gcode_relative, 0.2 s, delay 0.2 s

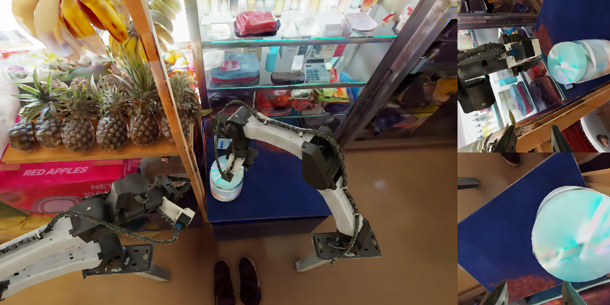R 284 -47 694, -6 -2 -100, 53 84 -5, 49. L 159 133 825, 53 -69 -49, -28 41 -87, 33. Camera -135 11 1463, 53 -2 -85, -6 -100 -1

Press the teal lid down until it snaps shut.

T1 G91 G1 X0.6 Y-0.3 Z1.6 A0.0 B-0.2 C0.0 S50.4
T2 G91 G1 X0.0 Y0.0 Z0.0 A0.0 B0.0 C0.0 S33.4
